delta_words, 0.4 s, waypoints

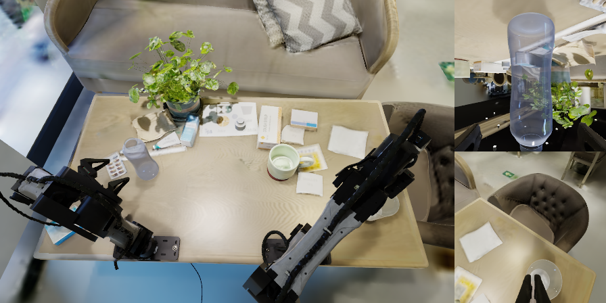R 393 619 291, 72 55 43, 56 -8 -83, 5. L -352 762 353, 58 47 67, -76 0 65, 92. Camera 905, -2 88 48, 100 2 0

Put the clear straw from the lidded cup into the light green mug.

R left 88 up 2 away 63 tipaway 21 ccw 3 tipleft 25 close 3 L right 0 tipaway 0 open 1
